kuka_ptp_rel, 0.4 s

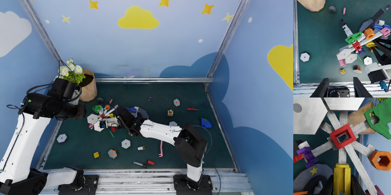R joints 58 105 76 -3 13 -61, 316 127 192, 63 58 -51, 59 6 80, 22. L joints -16 75 101 -91 -7 -15, 242 257 330, 45 0 -89, 1 -100 1, 41. Camera -122 -54 889, 63 0 -77, 0 -100 0

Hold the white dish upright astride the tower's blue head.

R: PTP_REL {A1 3.46, A2 -4.17, A3 3.50, A4 -11.89, A5 17.71, A6 -17.10}
R: GRIP(0.0)
L: GRIP(40.0)
